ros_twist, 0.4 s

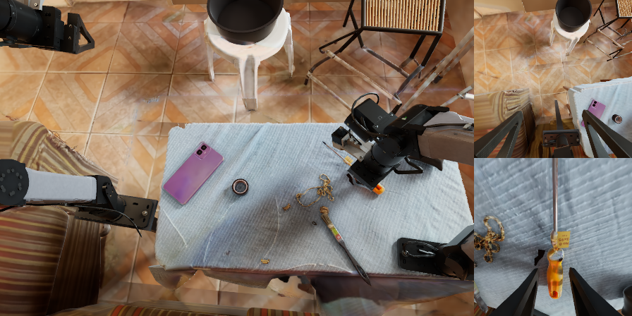R 171 -219 22, 0 -1 -100, 78 -63 0, 46. L 276 436 304, 47 -3 -88, -4 -100 1, 92. Camera -84 -1 715, 35 14 -93, 16 -98 -9

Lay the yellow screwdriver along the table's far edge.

right_twist: {linear: {x: 0.000, y: 0.000, z: 0.000}, angular: {x: 0.00, y: 0.00, z: 0.00}}
right_gripper: {position: 0.046}
left_twist: {linear: {x: 0.000, y: 0.000, z: 0.000}, angular: {x: 0.00, y: 0.00, z: 0.00}}
left_gripper: {position: 0.092}
